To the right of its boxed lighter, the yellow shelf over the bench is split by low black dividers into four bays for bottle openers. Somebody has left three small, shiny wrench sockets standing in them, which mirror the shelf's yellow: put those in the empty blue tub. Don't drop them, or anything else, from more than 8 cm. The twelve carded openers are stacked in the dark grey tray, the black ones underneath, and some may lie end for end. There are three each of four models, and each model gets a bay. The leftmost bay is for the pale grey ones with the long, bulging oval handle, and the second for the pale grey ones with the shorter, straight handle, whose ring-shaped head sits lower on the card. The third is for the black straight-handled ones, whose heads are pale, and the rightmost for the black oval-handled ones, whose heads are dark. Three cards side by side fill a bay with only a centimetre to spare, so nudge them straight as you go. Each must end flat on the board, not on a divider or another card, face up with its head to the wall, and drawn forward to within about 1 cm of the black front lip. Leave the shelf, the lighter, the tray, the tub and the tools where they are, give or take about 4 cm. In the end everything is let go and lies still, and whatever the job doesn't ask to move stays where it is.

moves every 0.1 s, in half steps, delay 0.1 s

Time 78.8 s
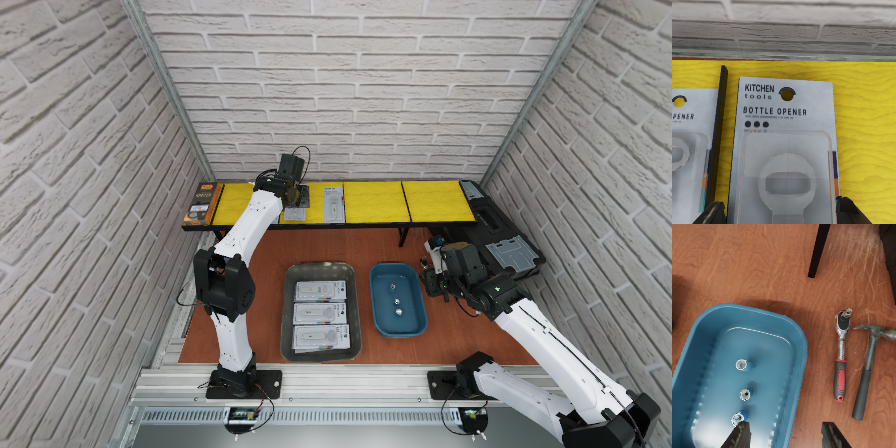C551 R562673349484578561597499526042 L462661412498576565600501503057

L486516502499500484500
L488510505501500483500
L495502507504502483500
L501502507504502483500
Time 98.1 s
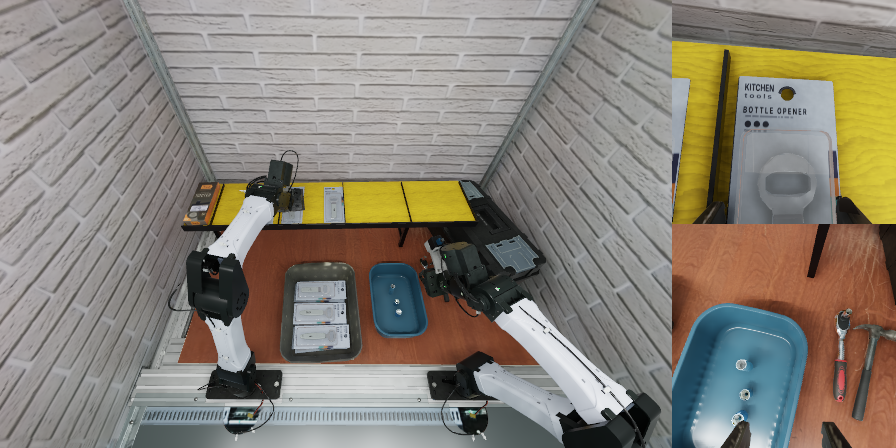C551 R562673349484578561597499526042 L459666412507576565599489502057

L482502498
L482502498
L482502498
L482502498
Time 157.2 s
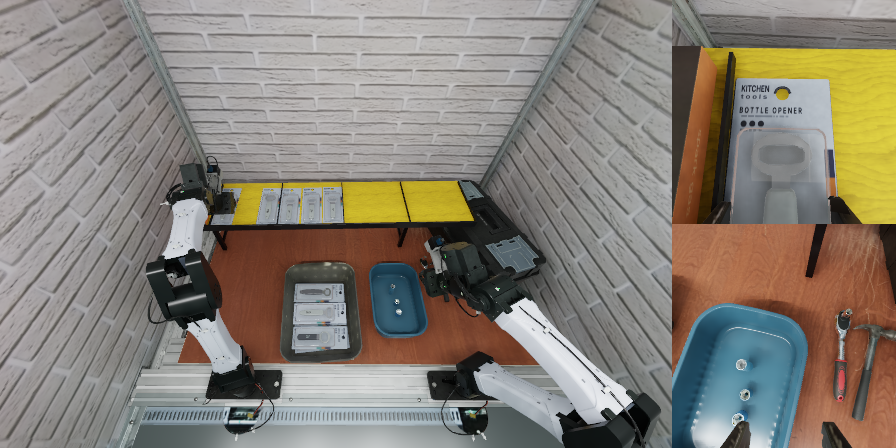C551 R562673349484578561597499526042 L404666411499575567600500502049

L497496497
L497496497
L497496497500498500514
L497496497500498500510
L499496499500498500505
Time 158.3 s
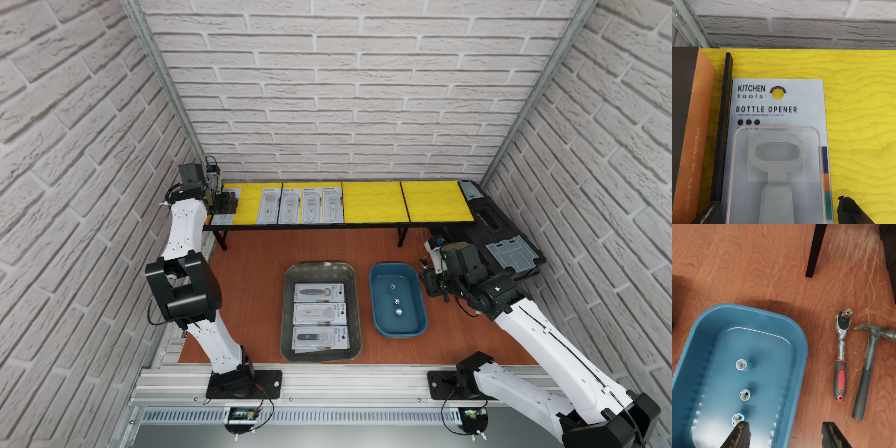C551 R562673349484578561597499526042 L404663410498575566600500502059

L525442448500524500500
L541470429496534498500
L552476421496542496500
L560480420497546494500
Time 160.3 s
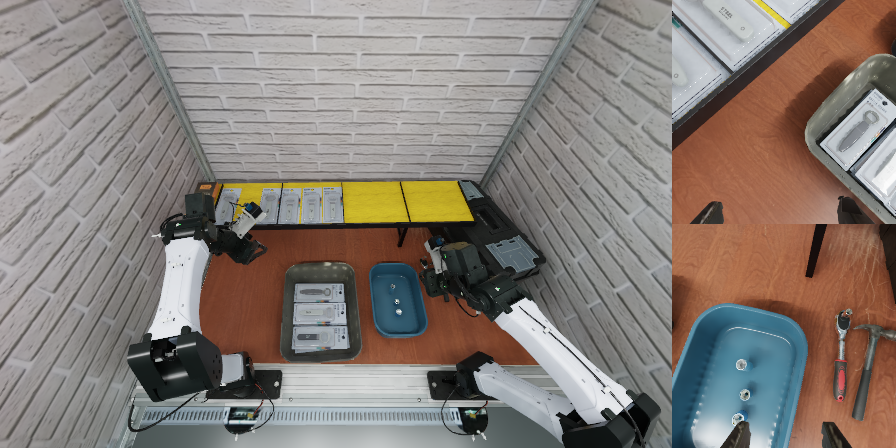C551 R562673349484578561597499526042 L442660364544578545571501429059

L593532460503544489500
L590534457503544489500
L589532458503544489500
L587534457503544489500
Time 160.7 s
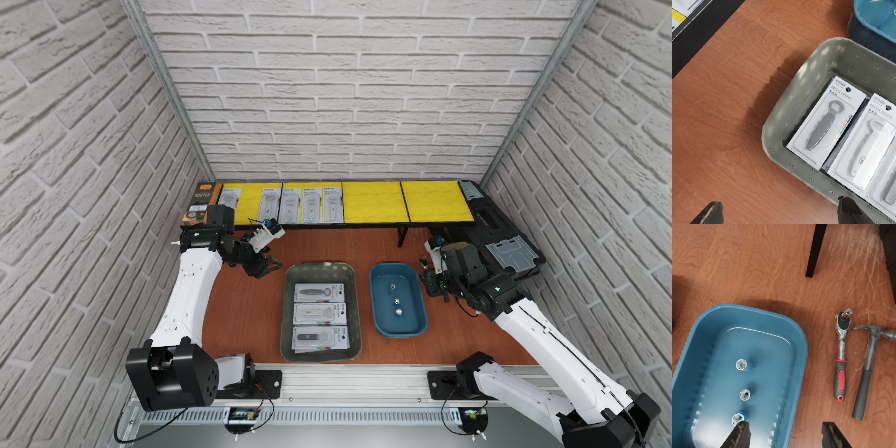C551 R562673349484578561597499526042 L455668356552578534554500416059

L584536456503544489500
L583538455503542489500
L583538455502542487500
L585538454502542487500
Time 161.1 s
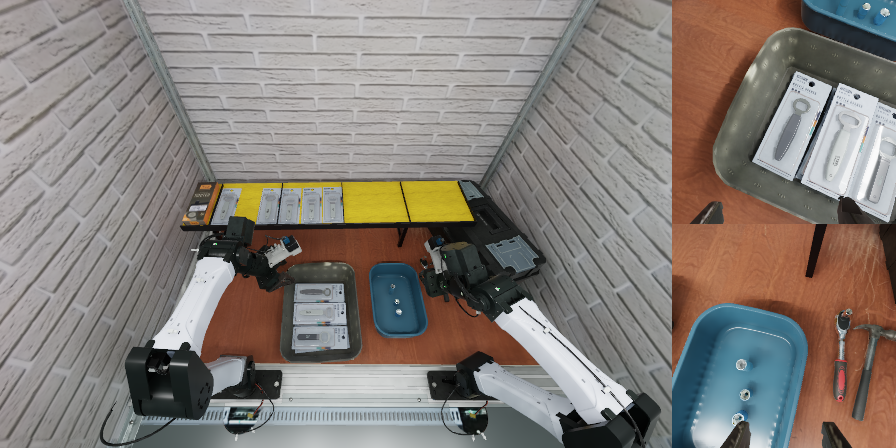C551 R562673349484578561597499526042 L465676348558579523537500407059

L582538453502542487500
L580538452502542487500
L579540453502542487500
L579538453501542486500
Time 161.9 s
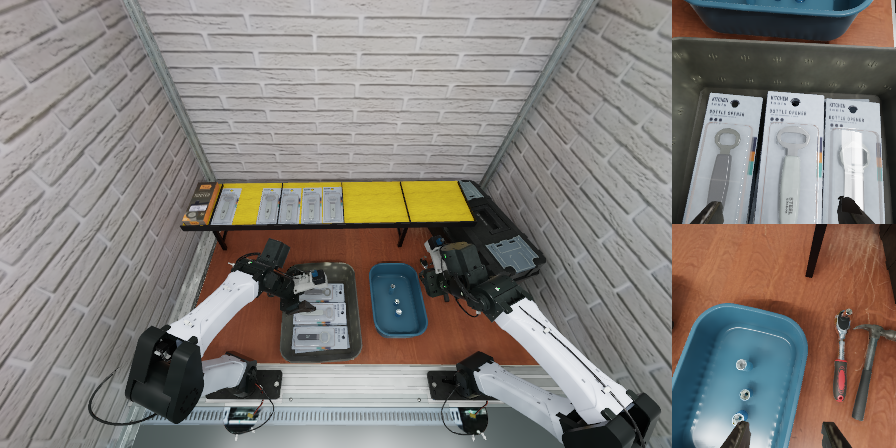C551 R562673349484578561597499526042 L480691337562578505509500400059

L533532489498514489500
L529526490498512489500
L526522490498510489500
L523520487495510488500
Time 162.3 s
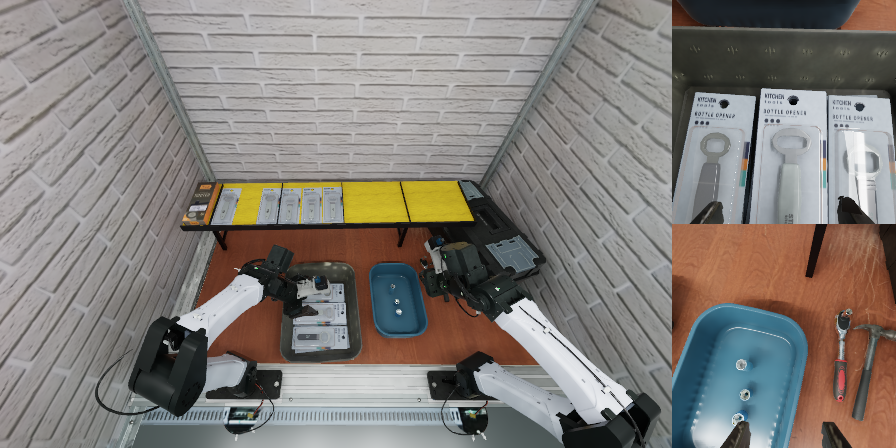C551 R562673349484578561597499526042 L481698337563578505506501400059

L522518486493510490500
L523518487493510490500
L522518486493510490500
L522516483493510490500
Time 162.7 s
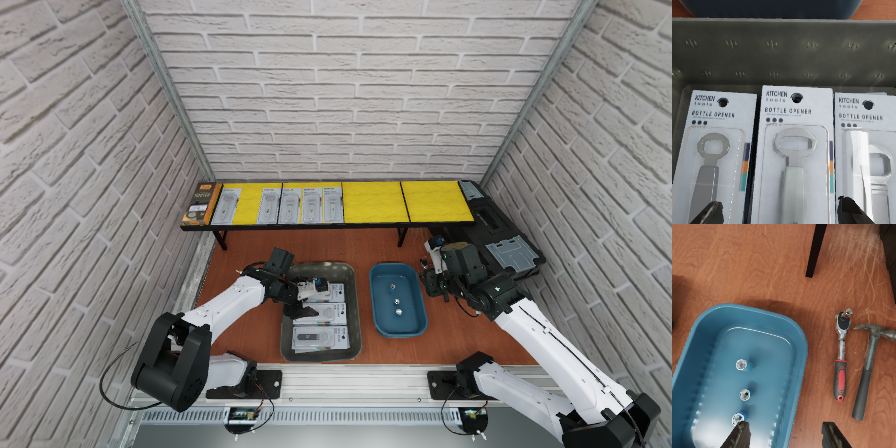C551 R562673349484578561597499526042 L481700337563578505506502400059

L522508483493510490500
L521504481493510490500
L521502481492510491500
L519502480492510491500
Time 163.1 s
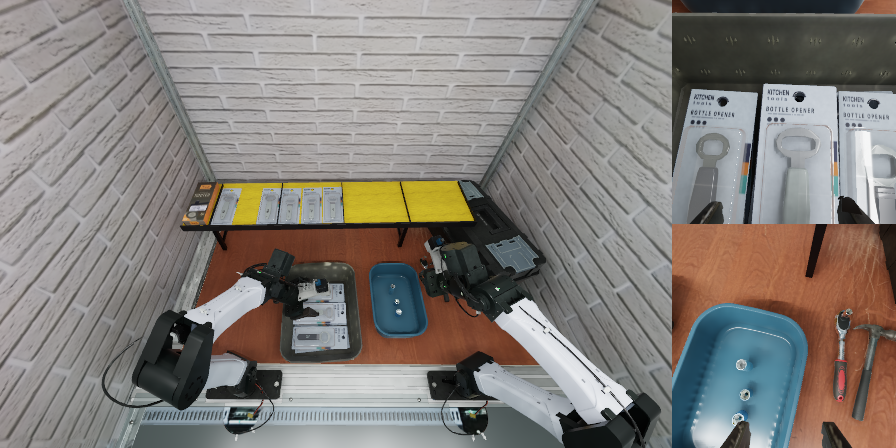C551 R562673349484578561597499526042 L481701338563577506506503400059

L519502480492510491500
L519502480492510491500
L517502482490508492500
L512502486495506494500
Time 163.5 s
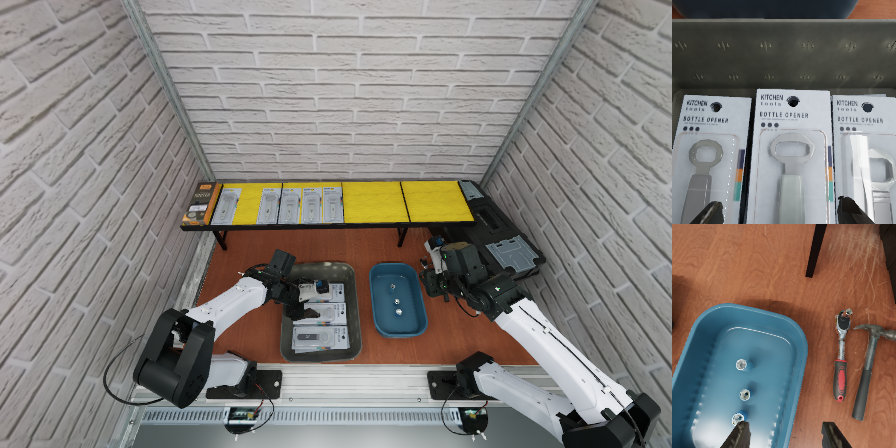C551 R562673349484578561597499526042 L483702336565576502504500400059

L506500492496504496500
L504498496
hold
hold
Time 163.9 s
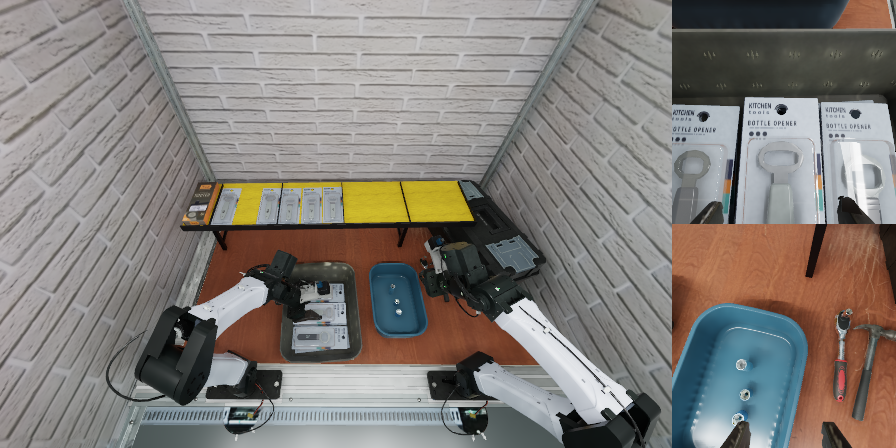C551 R562673349484578561597499526042 L484702335567575500502498400059

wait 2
L497508503
L494516503501498501500
L494520503
L494524503
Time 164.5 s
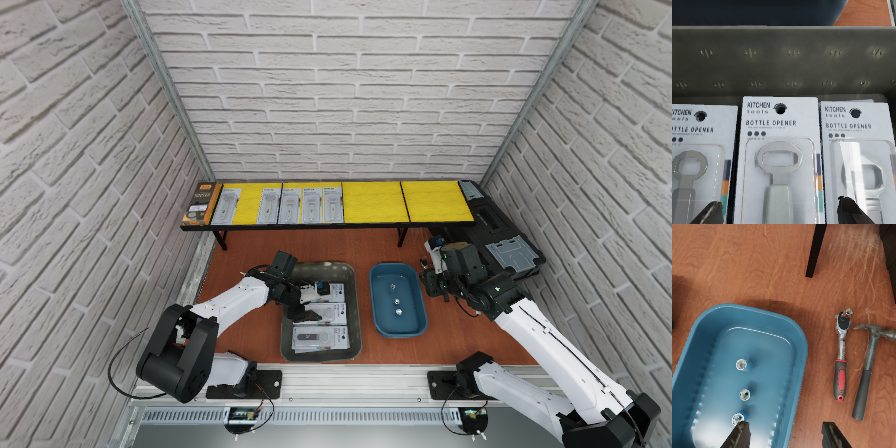C551 R562673349484578561597499526042 L484703334566575499501498400059

L495522507
L497522508
L497520508
L498520507
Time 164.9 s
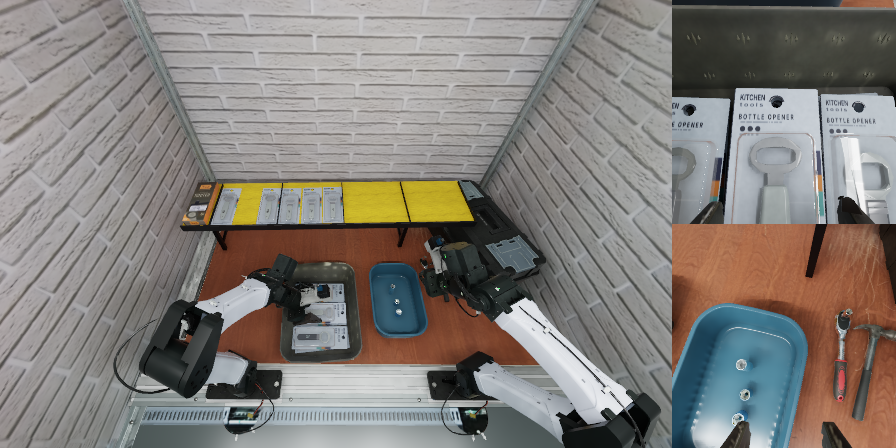C551 R562673349484578561597499526042 L484707334566575499501497400059

L498514507
L497514508
L498514510
L497516508
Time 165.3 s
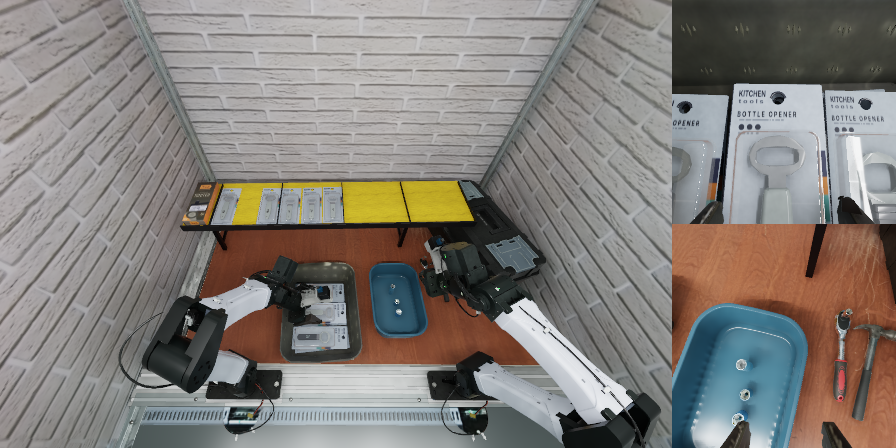C551 R562673349484578561597499526042 L484709335566575499501498400059

L497510505
L497506505
L497502505
L496502504
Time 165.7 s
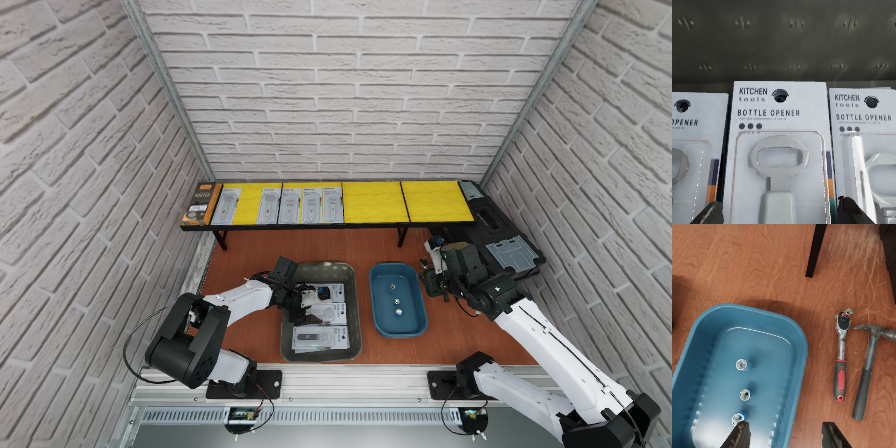C551 R562673349484578561597499526042 L484710335567575500501498400059

L496504504
L496504504
L497504503
L497502503
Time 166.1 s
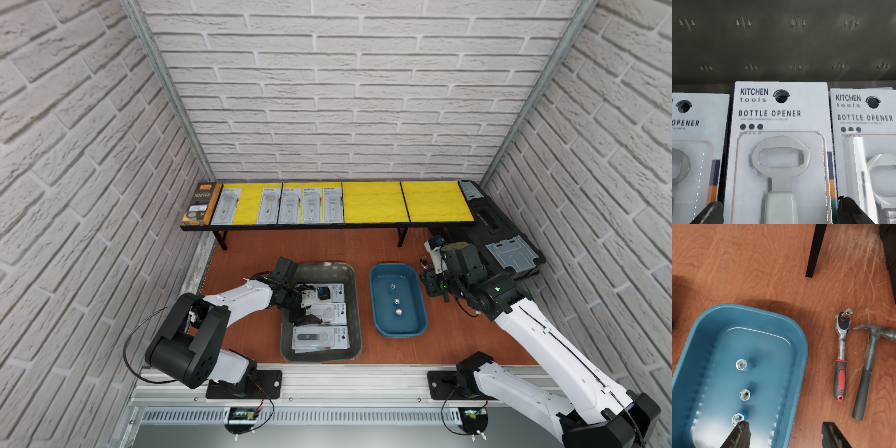C551 R562673349484578561597499526042 L484710335567575500501499400059

L496502501
L496502501
L496502501
L497500503
L497500503
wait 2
L499500501499498501495
L499500501500500500495
L500500500500500500494
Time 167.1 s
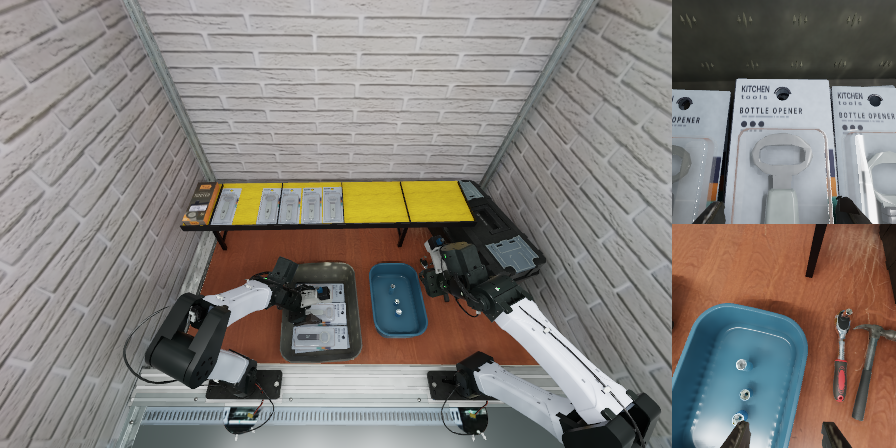C551 R562673349484578561597499526042 L484710335566575500502499400055

L500500500500500500494
L500500500500500500494
L500500500500500500494
L500500500500500500494
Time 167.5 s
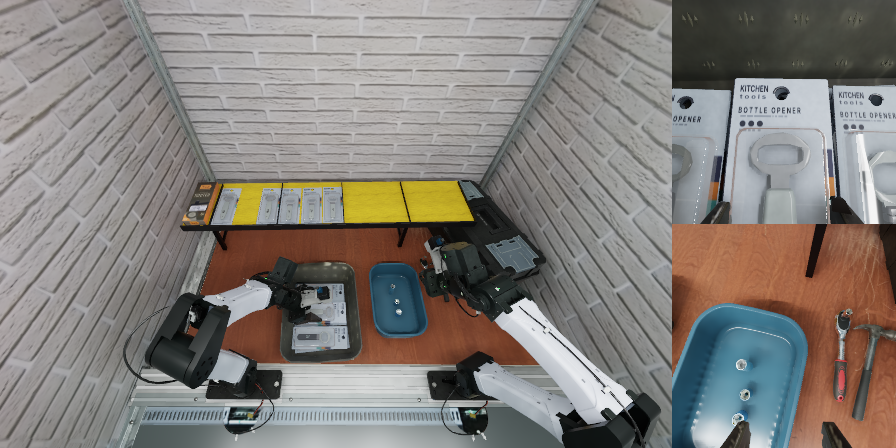C551 R562673349484578561597499526042 L484710335566575500502499400049

L500500500500500500494
L500500500500500500495
L500500500500500500495
L503476503500500500507
L504454507
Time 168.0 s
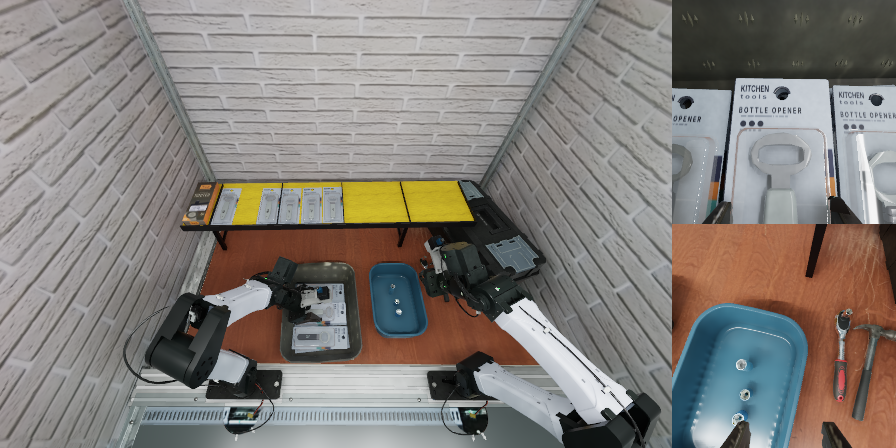C551 R562673349484578561597499526042 L484710335566575500502499400049

L505422509
L507398510
L495382507500494500500
L480378502496488501500
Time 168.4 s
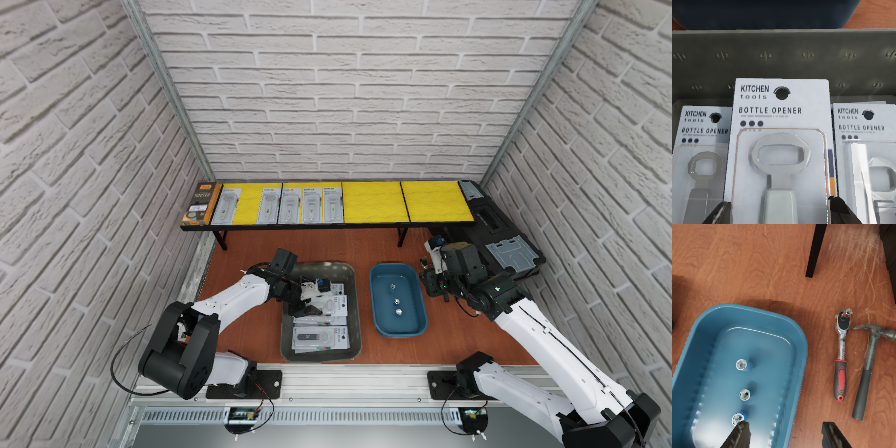C551 R562673349484578561597499526042 L485697338567575503502502400049

L457390506493472501500
L440404514490458501500
L430416517490450501500
L431416522490448501500
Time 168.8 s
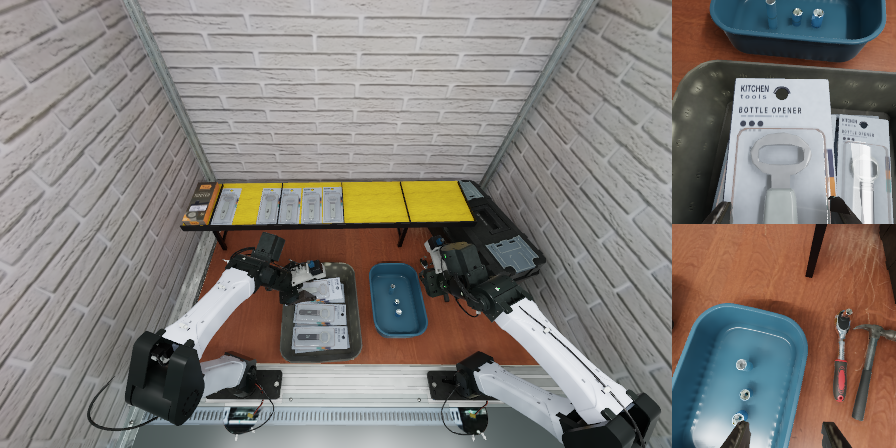C551 R562673349484578561597499526042 L477681343565575515520502402049

L432412526493448498500
L432410529494448500500
L432410529496448498500
L433410528496448498500
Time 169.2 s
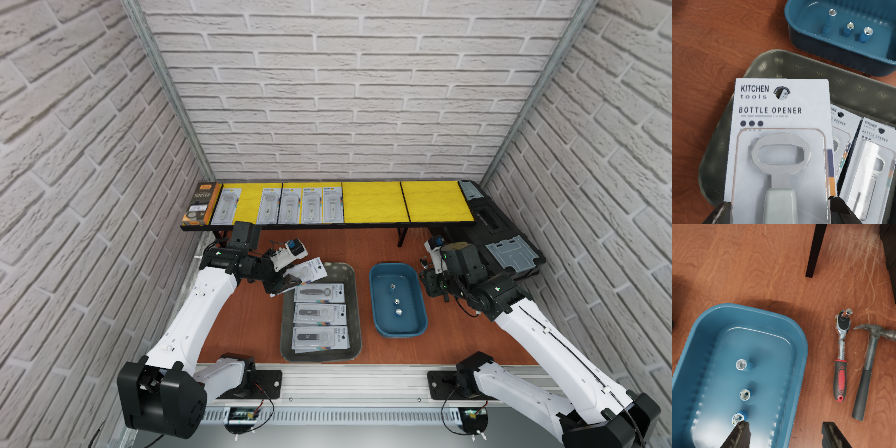C551 R562673349484578561597499526042 L465668349558575531546501411049

L432412529496446498500
L432412529497446497500
L433422536497446497500
L434434543496446498500
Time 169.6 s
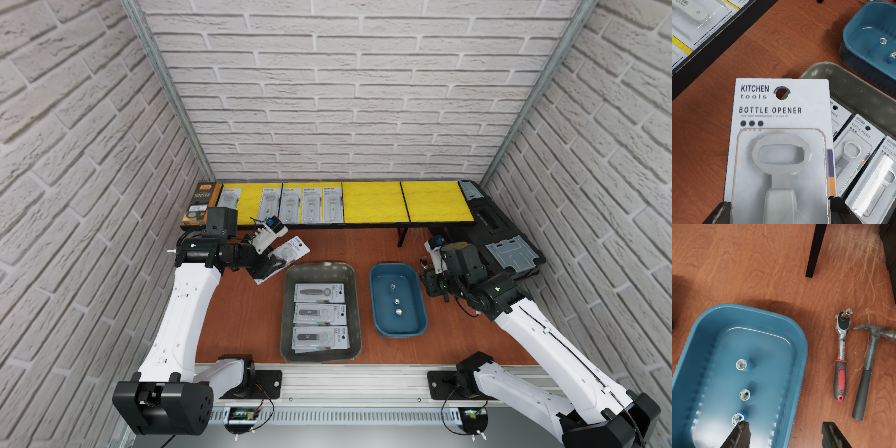C551 R562673349484578561597499526042 L454654355548574546569501427049

L436452555496446498500
L439462563496444498500
L455474549499458499500
L459480559504460499500
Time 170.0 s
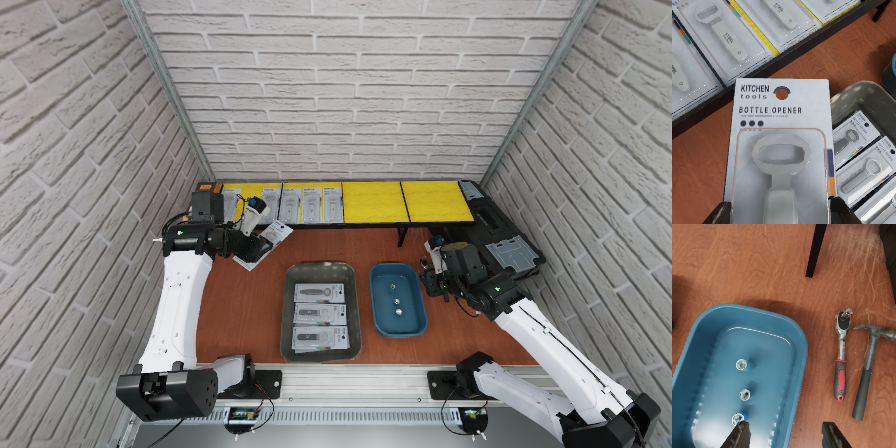C551 R562673349484578561597499526042 L445650362535577553584498446049

L457482571507458499500
L461478573511462501500
L457478584513458502500
L454480590514456501500
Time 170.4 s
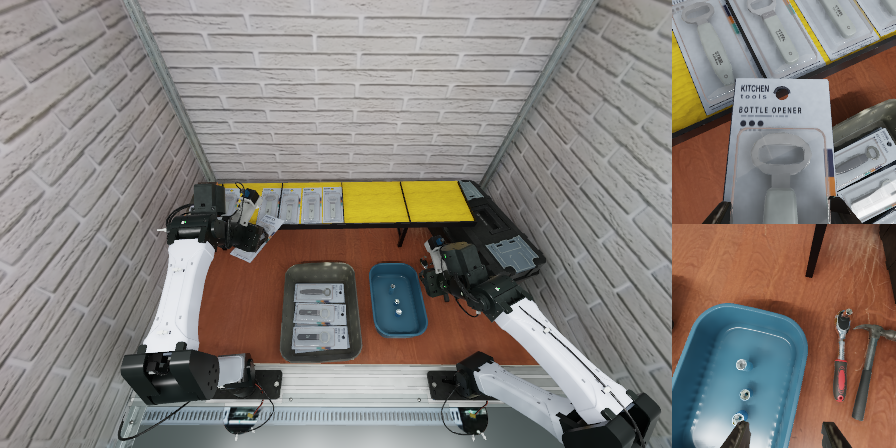C551 R562673349484578561597499526042 L440652370526579556592497462049

L459478586515460502500
L458480591515458502500
L457478593515456502500
L461474589517460501500
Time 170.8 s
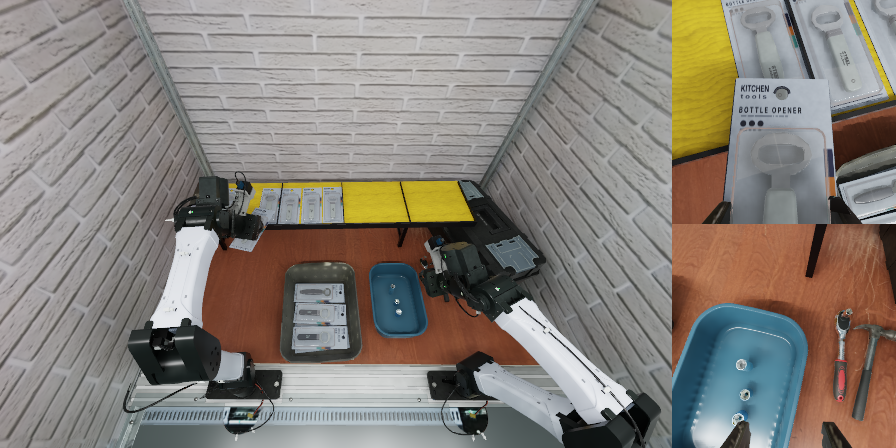C551 R562673349484578561597499526042 L434655380513580559598498481049

L464480592517464501500
L465484593517466501500
L467484592518470502500
L471488591515478502500
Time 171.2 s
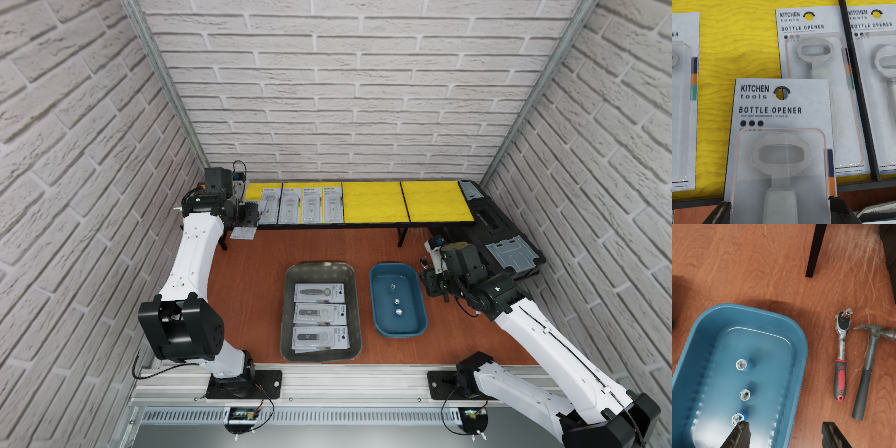C551 R562673349484578561597499526042 L428658392503580560600499496049

L474488585515486502500
L479486581517492501500
L482486570517496501500
L481484560515496502500
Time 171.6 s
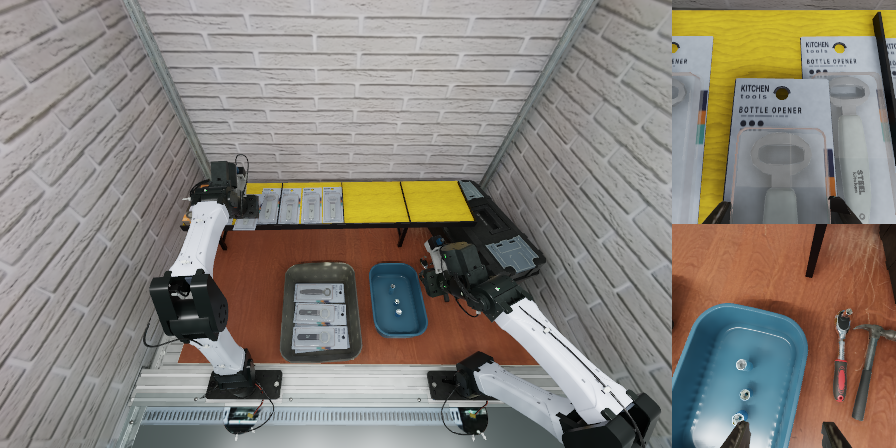C551 R562673349484578561597499526042 L426662401501580560600499500049

L486474547515496502500
L488478543515498502500
L489478539514498504500
L488480540513498502500
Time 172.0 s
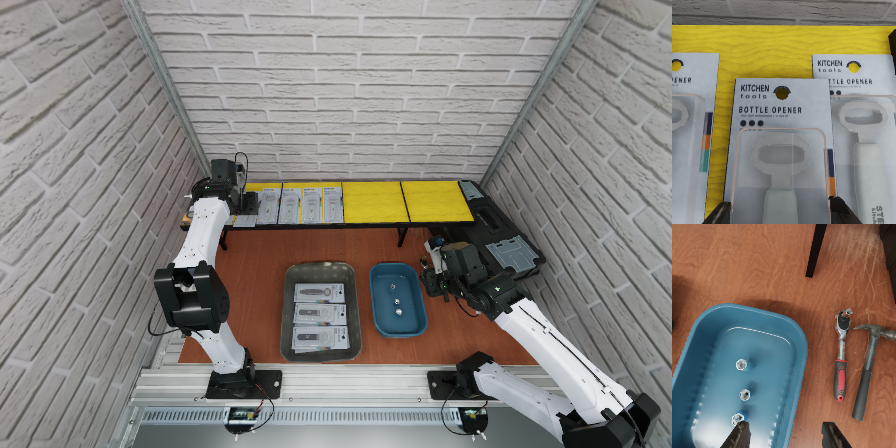C551 R562673349484578561597499526042 L425662405500579561600499501049

L488482540513498502500
L489480539513498502500
L489478539514498504500
L491476538515498502500
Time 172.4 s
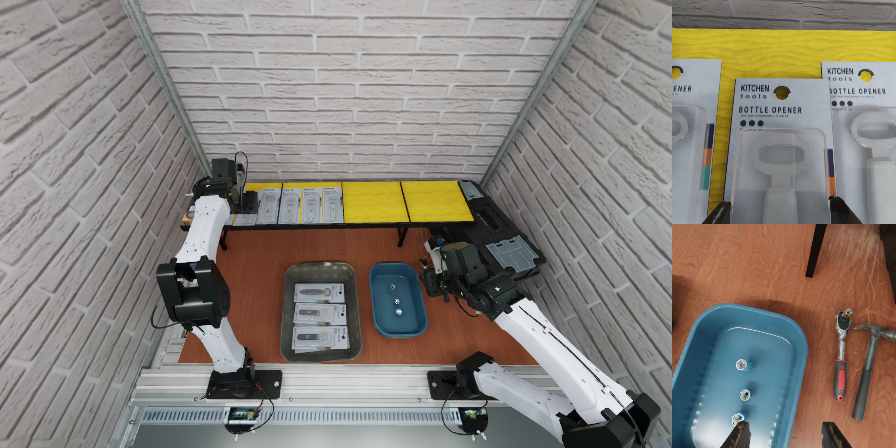C551 R562673349484578561597499526042 L424664408500579561600499502049

L493474531514500504500
L493474528513500502500
L493472525513500502500
L494474524513500502500
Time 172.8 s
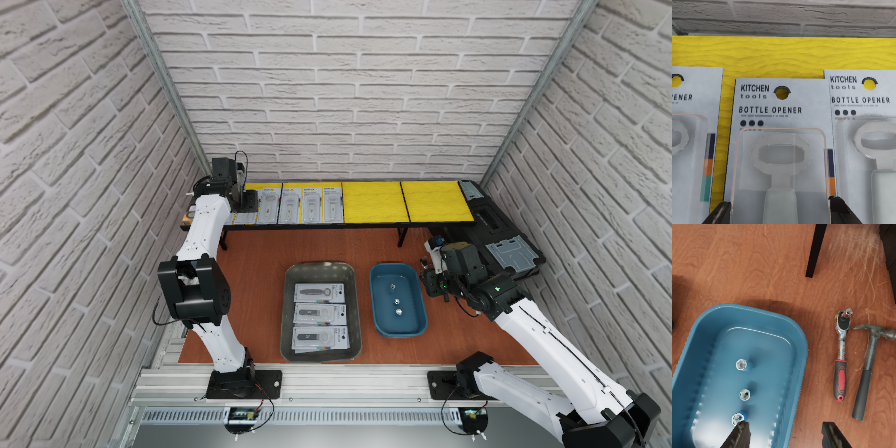C551 R562673349484578561597499526042 L423664409499579561600499502049

L497476521513500502500
L497476521513500502500
L498476518511500503500
L498482515508500503500
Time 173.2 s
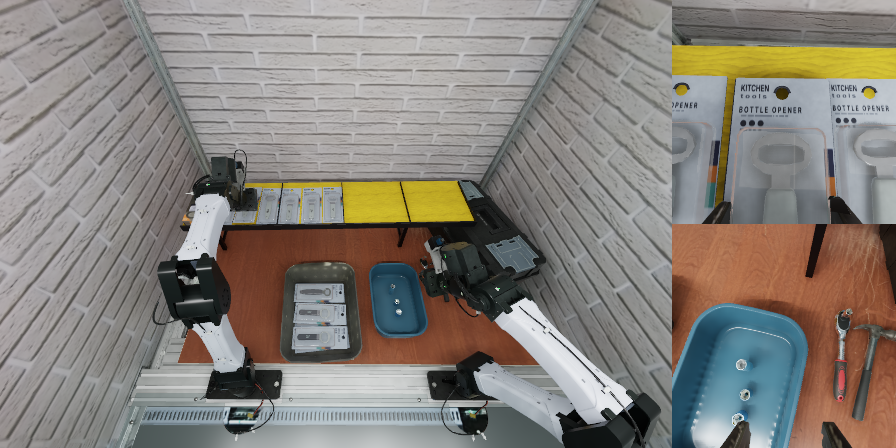C551 R562673349484578561597499526042 L423663410499577563600500502049

L498490510
L500498503
hold
hold
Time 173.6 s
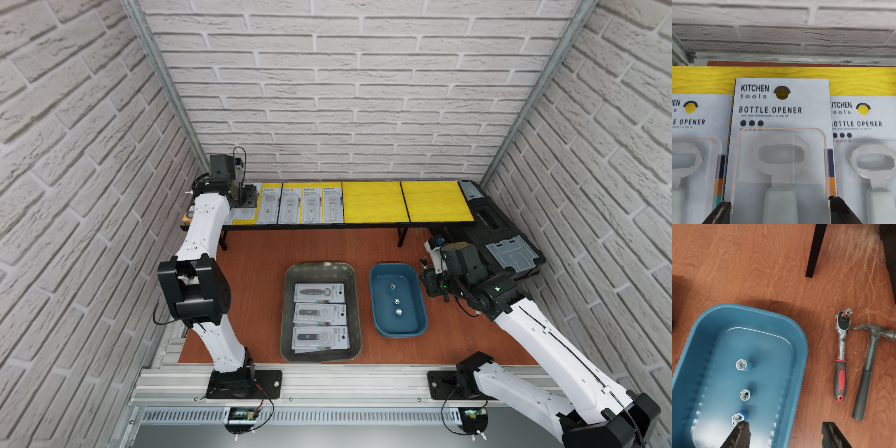C551 R562673349484578561597499526042 L422661412499575566600500502049

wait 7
L497510497
L499516496
L497522494
L499522493499500499500
L497516494
L496510496
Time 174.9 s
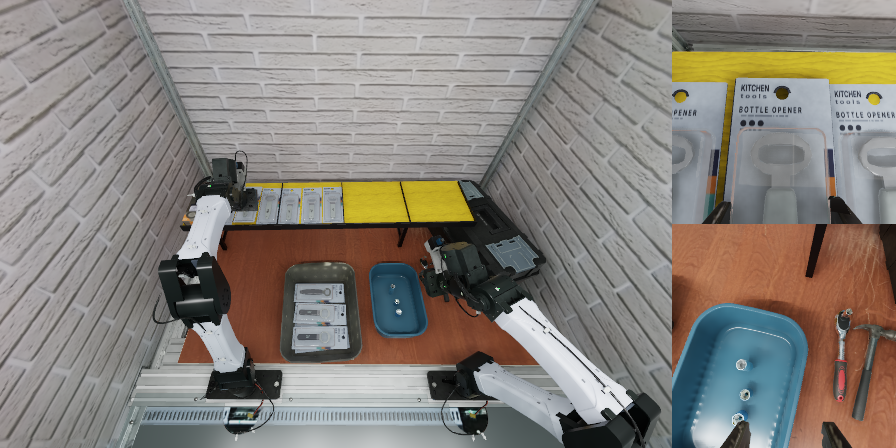C551 R562673349484578561597499526042 L422665411499577564600500502049

L496502496
L496494496
L496492493
L496492493
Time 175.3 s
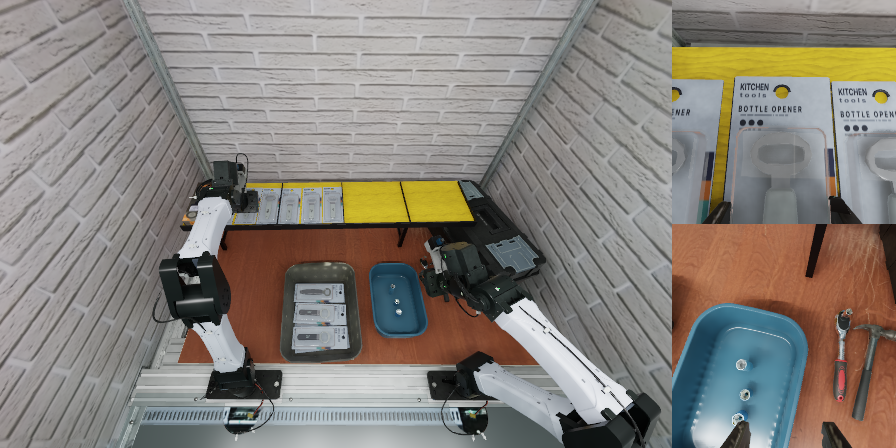C551 R562673349484578561597499526042 L422666412498576565600501502049

L496492493
L496492493
L496492493
L496492493
L500492494
L503492497
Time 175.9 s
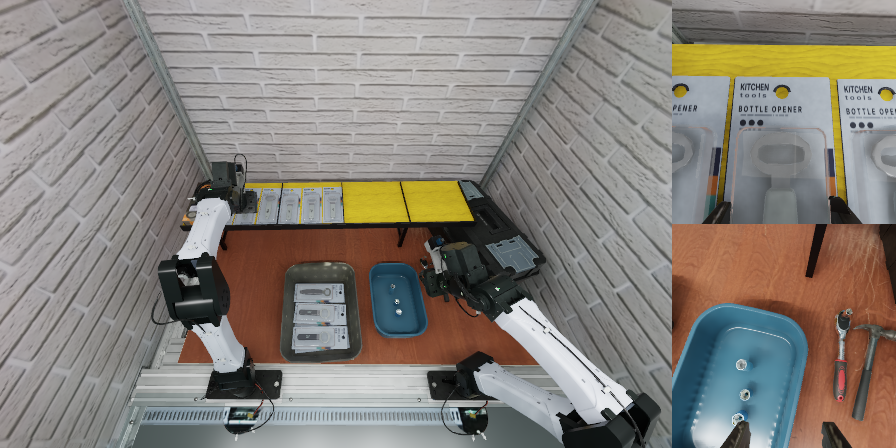C551 R562673349484578561597499526042 L421666411498576565600501503049

L504494499
L503498500
hold
hold
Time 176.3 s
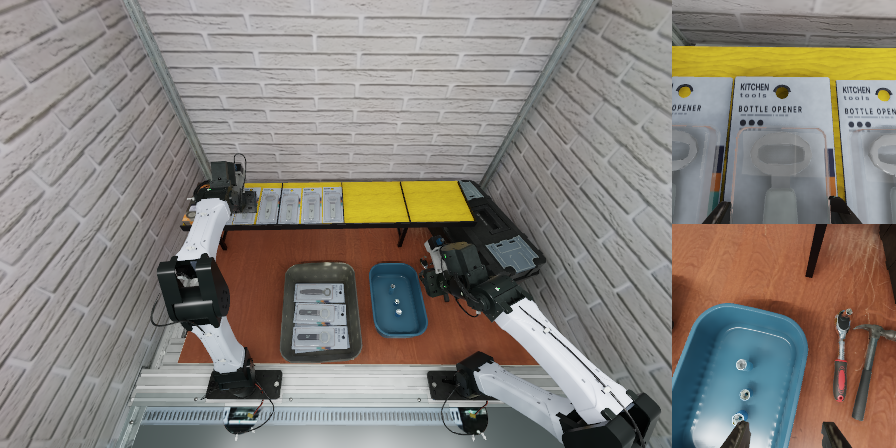C551 R562673349484578561597499526042 L421665411498576565600501503049

L503500500500500497514
L503500500500500497510
L503500500500500497505
hold
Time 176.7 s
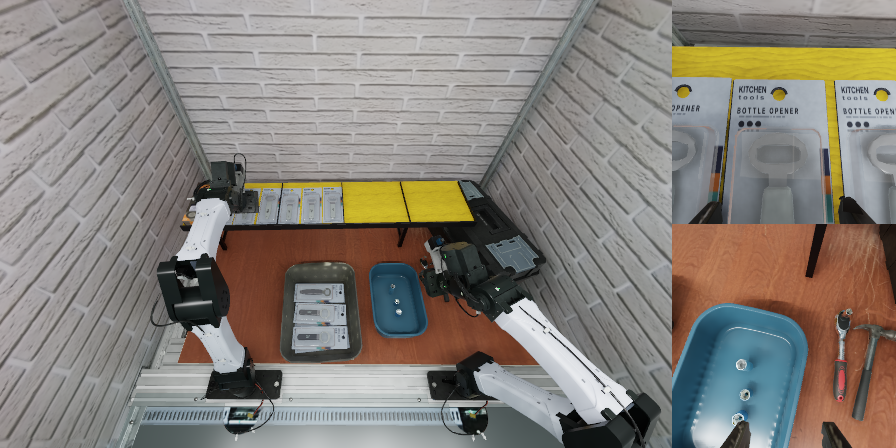C551 R562673349484578561597499526042 L422665411498576565600500502059

hold
hold
L500472497500502500500
L502444493
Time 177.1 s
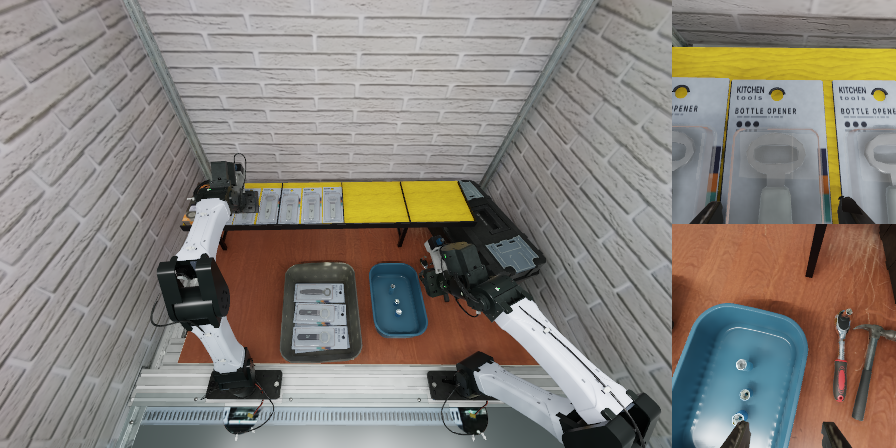C551 R562673349484578561597499526042 L422665411499576565600500502059

L510434467499516501500
L517444441497528503500
L519476429491532502500
L524486419490538504500
